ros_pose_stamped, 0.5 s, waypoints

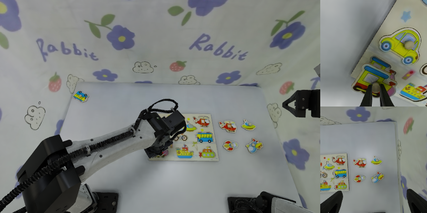R 277 -356 303, 47 -1 -88, -2 -100 0, 94. L 200 66 52, 0 0 -100, 56 -83 0, 12. Camera 56 50 678, 48 1 -88, 3 -100 0
right_pose: {position: {x: 0.2773, y: -0.3558, z: 0.3031}, orientation: {x: 0.970, y: -0.011, z: 0.244, w: 0.000}}
right_gripper: {position: 0.0937}
left_pose: {position: {x: 0.1999, y: 0.0659, z: 0.0523}, orientation: {x: -0.957, y: -0.292, z: -0.002, w: 0.001}}
left_gripper: {position: 0.0117}

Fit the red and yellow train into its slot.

right_pose: {position: {x: 0.2779, y: -0.3554, z: 0.3028}, orientation: {x: 0.970, y: -0.009, z: 0.242, w: 0.002}}
left_pose: {position: {x: 0.1980, y: 0.0598, z: 0.0383}, orientation: {x: -0.958, y: -0.286, z: 0.001, w: -0.004}}
left_gripper: {position: 0.0000}
